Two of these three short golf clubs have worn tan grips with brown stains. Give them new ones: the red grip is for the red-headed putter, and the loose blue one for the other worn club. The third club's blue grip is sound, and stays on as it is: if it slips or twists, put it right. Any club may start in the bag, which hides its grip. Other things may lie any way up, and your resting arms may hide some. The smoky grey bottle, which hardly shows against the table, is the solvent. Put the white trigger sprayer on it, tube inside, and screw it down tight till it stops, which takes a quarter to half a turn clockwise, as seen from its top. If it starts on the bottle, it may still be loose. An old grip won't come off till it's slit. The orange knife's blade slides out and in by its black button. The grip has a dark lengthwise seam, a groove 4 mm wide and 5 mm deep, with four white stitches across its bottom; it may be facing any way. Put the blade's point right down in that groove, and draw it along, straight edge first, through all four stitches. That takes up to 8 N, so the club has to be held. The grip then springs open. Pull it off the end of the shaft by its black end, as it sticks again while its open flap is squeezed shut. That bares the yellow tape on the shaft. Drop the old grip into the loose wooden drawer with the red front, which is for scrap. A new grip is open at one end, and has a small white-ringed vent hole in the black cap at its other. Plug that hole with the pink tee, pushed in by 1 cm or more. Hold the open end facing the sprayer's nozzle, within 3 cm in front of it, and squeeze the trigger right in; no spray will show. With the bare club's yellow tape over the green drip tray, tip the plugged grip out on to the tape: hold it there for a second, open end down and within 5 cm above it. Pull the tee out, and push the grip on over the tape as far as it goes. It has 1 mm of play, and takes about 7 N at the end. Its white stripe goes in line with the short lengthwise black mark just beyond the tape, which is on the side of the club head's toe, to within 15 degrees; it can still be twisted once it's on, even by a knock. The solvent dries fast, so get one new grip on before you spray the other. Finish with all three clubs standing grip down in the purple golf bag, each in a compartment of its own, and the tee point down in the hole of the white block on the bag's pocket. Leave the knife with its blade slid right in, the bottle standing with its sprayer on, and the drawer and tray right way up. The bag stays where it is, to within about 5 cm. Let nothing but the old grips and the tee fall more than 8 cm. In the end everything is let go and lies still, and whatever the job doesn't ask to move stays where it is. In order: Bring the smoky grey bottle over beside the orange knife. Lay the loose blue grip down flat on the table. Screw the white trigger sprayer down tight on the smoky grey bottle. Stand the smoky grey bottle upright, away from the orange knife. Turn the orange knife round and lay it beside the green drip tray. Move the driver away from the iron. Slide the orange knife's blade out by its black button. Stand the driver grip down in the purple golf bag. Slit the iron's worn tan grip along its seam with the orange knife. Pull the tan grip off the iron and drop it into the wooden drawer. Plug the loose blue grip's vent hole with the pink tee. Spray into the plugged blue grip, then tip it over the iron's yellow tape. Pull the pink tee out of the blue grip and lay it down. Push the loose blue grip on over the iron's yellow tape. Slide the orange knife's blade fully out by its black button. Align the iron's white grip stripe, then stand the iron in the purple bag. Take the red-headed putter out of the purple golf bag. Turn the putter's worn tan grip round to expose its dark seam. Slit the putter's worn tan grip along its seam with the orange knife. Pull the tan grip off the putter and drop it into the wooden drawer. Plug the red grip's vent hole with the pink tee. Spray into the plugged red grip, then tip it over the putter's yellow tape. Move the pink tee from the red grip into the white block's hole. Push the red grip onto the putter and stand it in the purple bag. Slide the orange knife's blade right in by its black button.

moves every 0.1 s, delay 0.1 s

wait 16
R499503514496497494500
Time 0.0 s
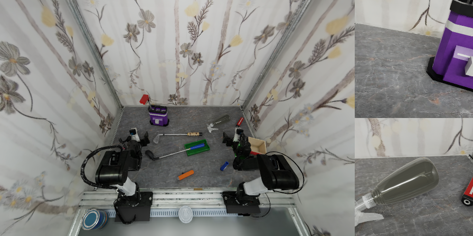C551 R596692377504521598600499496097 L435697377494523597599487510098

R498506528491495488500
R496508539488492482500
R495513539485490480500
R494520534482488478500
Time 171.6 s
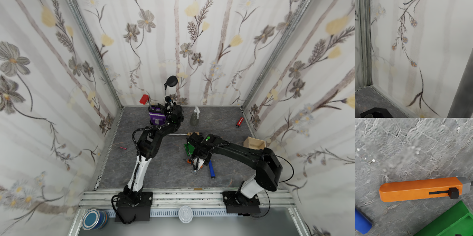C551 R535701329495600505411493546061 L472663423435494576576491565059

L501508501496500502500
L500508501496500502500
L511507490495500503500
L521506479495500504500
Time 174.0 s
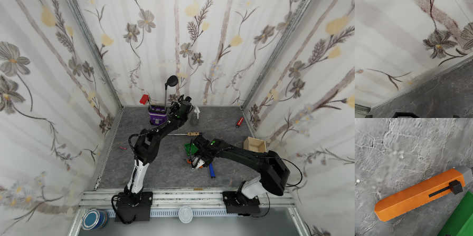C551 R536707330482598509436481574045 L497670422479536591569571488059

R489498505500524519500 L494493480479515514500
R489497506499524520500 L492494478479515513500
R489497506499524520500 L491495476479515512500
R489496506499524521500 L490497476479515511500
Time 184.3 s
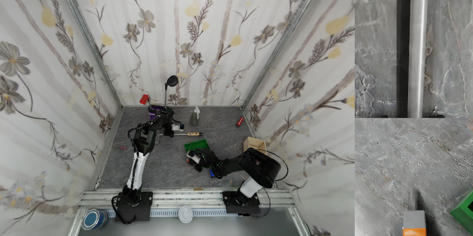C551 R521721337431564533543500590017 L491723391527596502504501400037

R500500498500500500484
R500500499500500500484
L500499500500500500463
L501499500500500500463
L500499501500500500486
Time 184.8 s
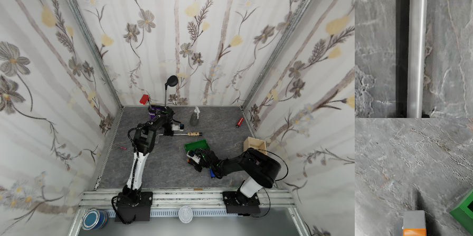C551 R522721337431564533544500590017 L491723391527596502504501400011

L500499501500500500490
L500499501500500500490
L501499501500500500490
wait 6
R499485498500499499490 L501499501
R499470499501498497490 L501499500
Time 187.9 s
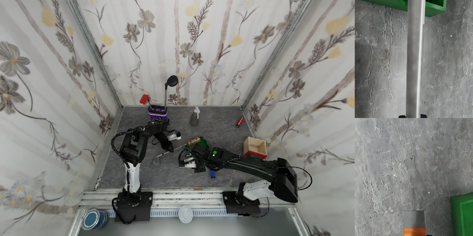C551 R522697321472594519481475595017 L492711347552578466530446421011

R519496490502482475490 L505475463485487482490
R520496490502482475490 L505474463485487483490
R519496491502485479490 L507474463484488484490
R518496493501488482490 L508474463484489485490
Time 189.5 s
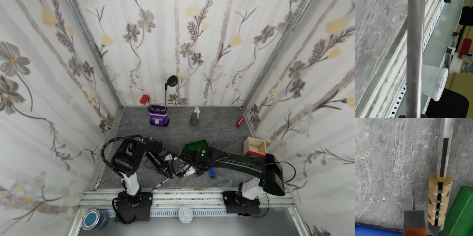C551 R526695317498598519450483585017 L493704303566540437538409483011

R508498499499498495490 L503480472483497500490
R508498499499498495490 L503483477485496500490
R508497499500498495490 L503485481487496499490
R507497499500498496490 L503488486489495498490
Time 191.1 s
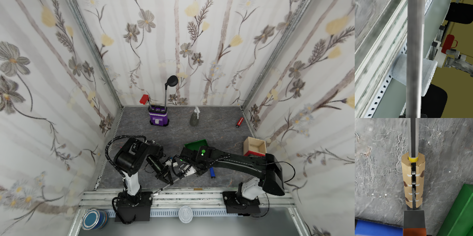C551 R527695317500598519448484584017 L494704296567531433539408496011

R504499500 L499494492494498501490
R504499499 L498495494495499501490
R503499500 L498496495497500502490
R503499500 L498496496497500502490
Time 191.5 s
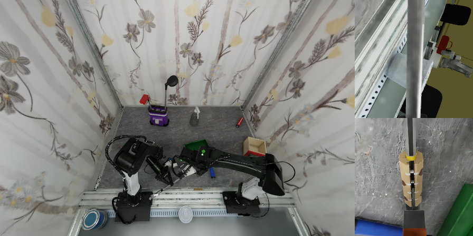C551 R527695316501598519448484584017 L494704295569529433538408499011

R503499500 L498496496497500502490
R503500500 L498497496497500502490
R503500500 L498497496497500502490
R503500500 L498497496497500502490
R503499500 L498497496497500502490
R503500500 L498497496497500502490
R502500500 L498497496497500502490
L498497497
L498498497
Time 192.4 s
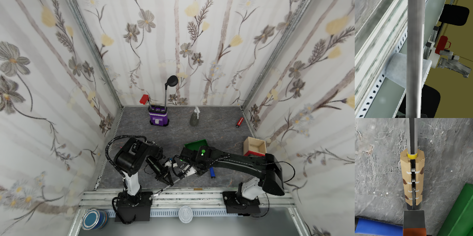C551 R528695316501598518448485584017 L494703294569528433538408501011

L498499498
L498499498
L498500498
L498500498
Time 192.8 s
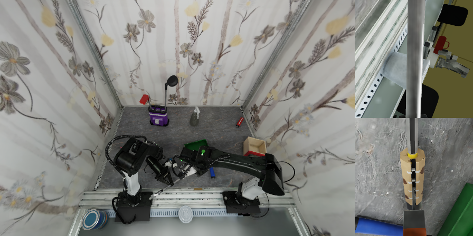C551 R528695316502598518448485584017 L494703294569528433538408501011

L498500498
L498500498
L498500498
L498500498
L498500498
L498500499
hold
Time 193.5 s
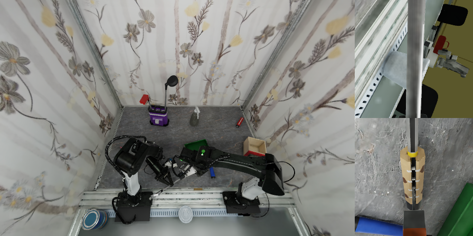C551 R528695316502598518447486584017 L494702294569527433539408502011

hold
L498501500
L499501500
R497503499 L499502500
R494505498499499499490 L499502500
R493507498 L499502500
R493505498
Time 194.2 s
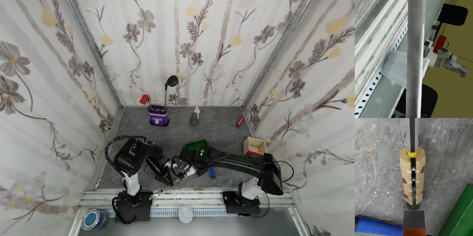C551 R527696316504598517447487584017 L494702294569527433539408502011

R493504497499499500490
R491504497499499500490
R490506497
R491507496498499499490
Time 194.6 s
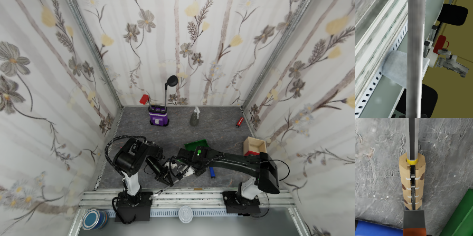C551 R526698316505598517446489583017 L494702294569528433539408502011

R493504497
R495502498
R497500497
R498500497
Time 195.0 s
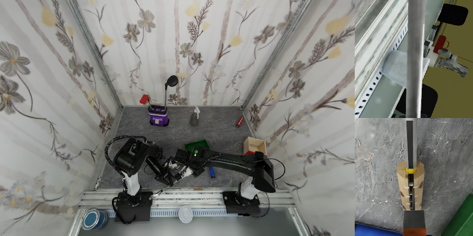C551 R525699316506598516445490583017 L494702294569528433539408502011

R498500497
R498500497
R498500497
R498500497
R498500497
R499500498
R499500498
hold
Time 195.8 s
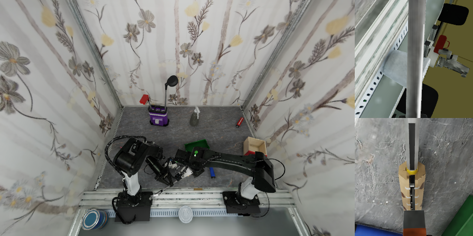C551 R524699315506599516445490583017 L494703293568528433539408501011

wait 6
R499501500
hold
R499502499
R500503499501501500490
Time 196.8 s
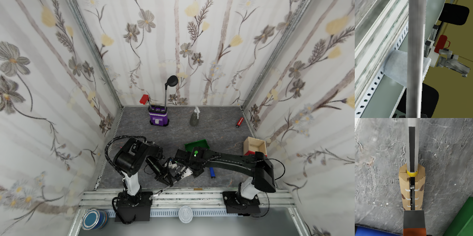C551 R524699315505599516445490583017 L494703293568528433539408501011

R500504499
R501505499
R502506499
R503507499500501499490
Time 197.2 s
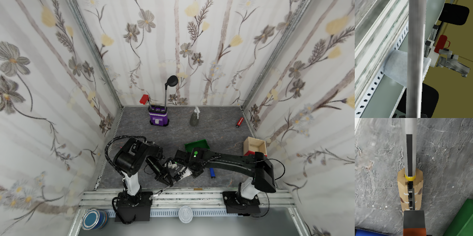C551 R523699315504599516446488583017 L494703293568528433539408501011

R503506500
R503505500
R503505500
R504505500
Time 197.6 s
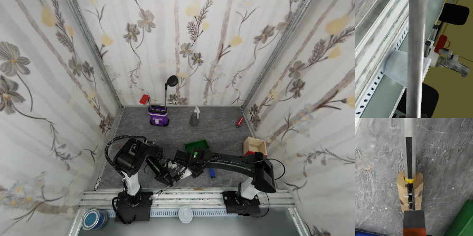C551 R522699315503599516446488583017 L494703293568528433539408502011

R504505500
R504505500
R504505500
R504505500
R504505500
R504505500
R504504500
R503503500
R504503500
R504503500
R504503500
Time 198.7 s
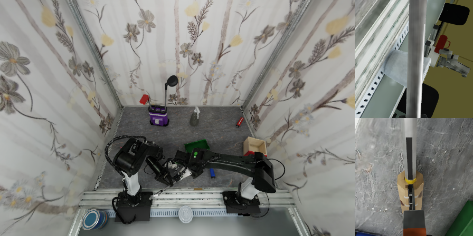C551 R523700315503599516446488583017 L493703293568528433539408501011

R504503500
R504502500
R504502500
R504501501
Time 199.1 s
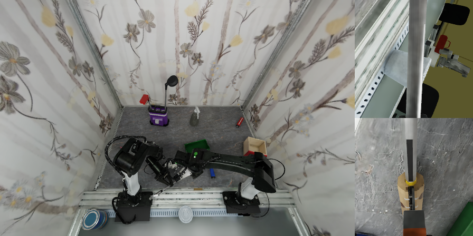C551 R522700315503599516446488583017 L493703293568528433539408501011

R504501501
R504501501
R504501501
R504501501
R504501500
R504501500
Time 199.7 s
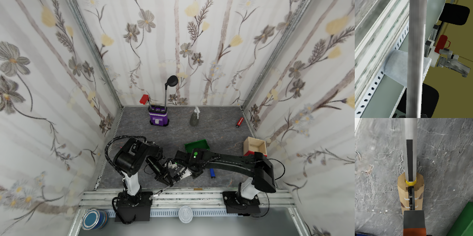C551 R522700315503599516446488583017 L493703293568528433539408501011

R504501500
R504501500
R503501499
R503501499
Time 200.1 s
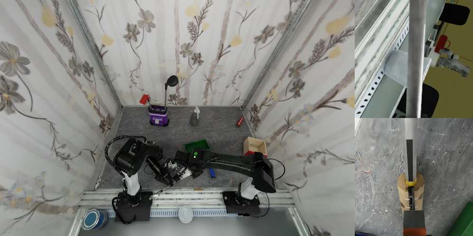C551 R522700315503599516446488583017 L493703294568528433539408501011

R503501500
R504501500
R504501500
R505501499
R505500499
R506500499
R506500499
R506500499
R505500499
R505500499
R505501500
R504501500
R504501500
R504501499
R504501500
R504501500
R504501500
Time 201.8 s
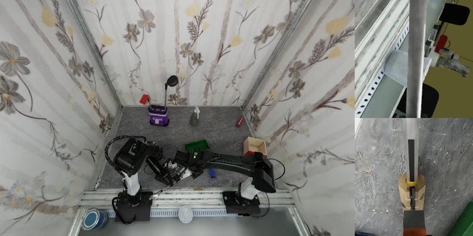C551 R523701315505599516446489583017 L493703293568528433540408501011

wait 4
R499500499
R499501500500500501490
R499502500501501501490
R499503500
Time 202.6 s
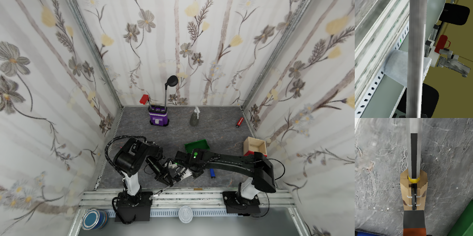C551 R524701315505598517446489583017 L493703293568528433540408501011

R498502499
R498500499
R498500499
R498500499
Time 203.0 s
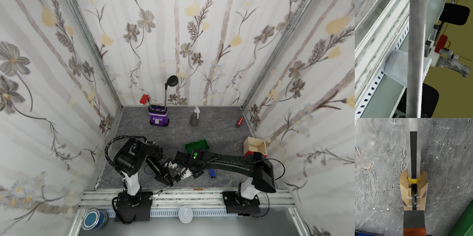C551 R524701315505598517447488584017 L493703293568528433540408501011

R499500500
R501501501
R502502502
R504503503
R504502503
R506502503
R507502504
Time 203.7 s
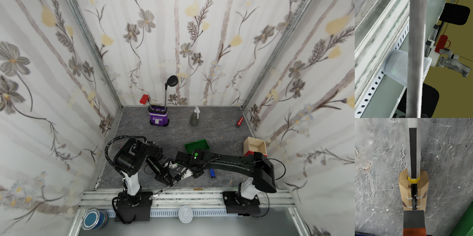C551 R525702315505598517447488584017 L493703293568528433540408501011

R510503506
R512505508
R515506509
R517506511501499497490
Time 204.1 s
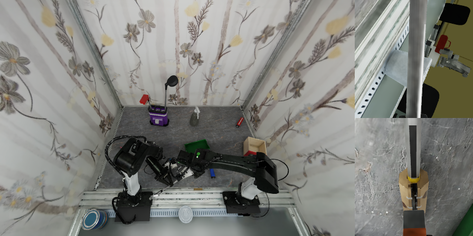C551 R525703316500599515447487584017 L494703294568529433539408501011

R519507512502499496490
R522508514503500495490
R524509515503500494490 L499498499
R526510516504500493490 L499498499
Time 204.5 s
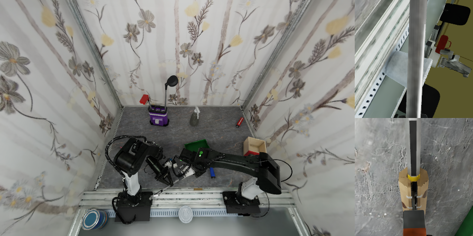C551 R527704317498599514447487584017 L494703294568529433539408501011

R525509515503500493490 L499498499
R519506511503498495490 L499498498
R521507512503499495490 L499498498
R517505510502498497490 L499498498
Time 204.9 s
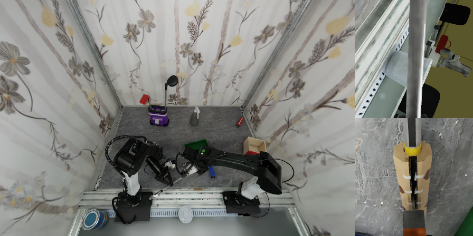C551 R532706321502599516448488585017 L494703294568529433539408501011

R516504509501498498490 L499498498
R514503507501499498490 L499498498
R510501505 L500499499
R509501504 L500499499
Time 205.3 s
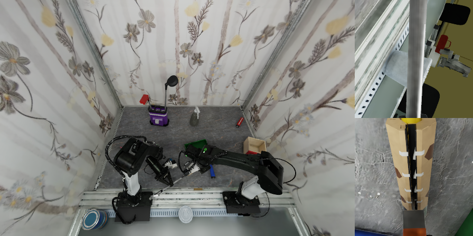C551 R535708323503599516448488585017 L494703294568529433539408501011

R510501505
R512502507
R513503508501499498490
R511502507
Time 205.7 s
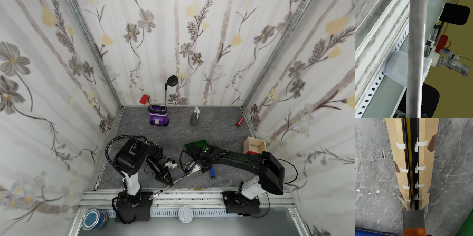C551 R539709324504599515448489585017 L494703294568528433539408501011

R503498506502498500490
R499496505503497501490
R499496505503498501490
R499496505503498502490
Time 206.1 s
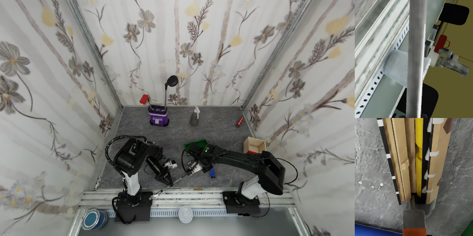C551 R540710324505599515447490584017 L494703294568528433539408502011

R499496505503499502490
R499496505503499502490
R499495505503499502490
R499495505503499502490
R499495505503499502490
R499495505503499502490
R499495505503499502490
R499495505503499501490
